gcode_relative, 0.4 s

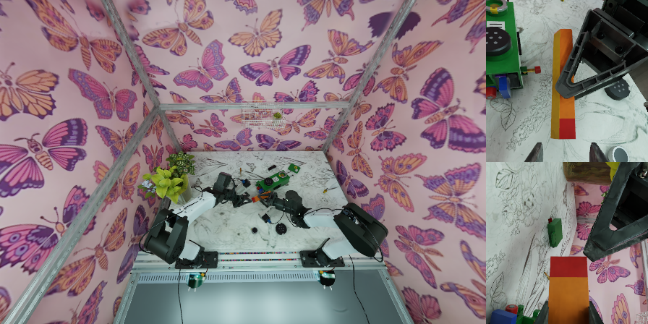R 268 -17 133, 47 84 -27, 13 23 96, 29. L 258 47 148, 10 -84 -54, -95 -24 19, 37. Camera -114 77 889, 65 0 -76, -1 -100 0

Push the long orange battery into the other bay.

T1 G91 G1 X0.0 Y0.0 Z0.0 A0.0 B0.0 C0.0 S0.0
T2 G91 G1 X0.9 Y-8.9 Z-6.1 A-0.1 B0.1 C0.0 S36.7
